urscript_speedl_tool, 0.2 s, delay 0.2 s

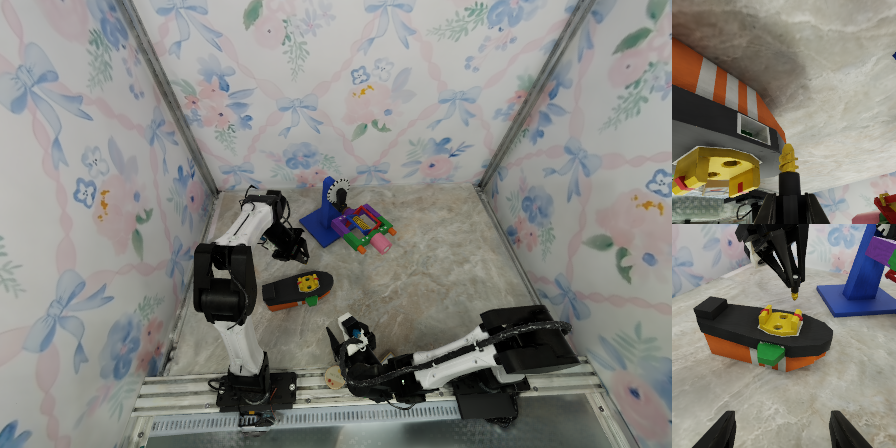R 14 732 242, -50 26 83, 85 0 52, 55. L -92 732 446, 49 87 -7, 37 -13 92, 16. Camera 859, 1 78 62, 100 -1 0

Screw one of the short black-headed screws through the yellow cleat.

speedl(in_tool([0.000, 0.000, 0.000, 0.00, 0.00, 0.00]), a=5) # right
rq_move(101) # right
speedl(in_tool([-0.023, -0.039, -0.001, 0.07, -0.12, -0.18]), a=5) # left
rq_move(254) # left
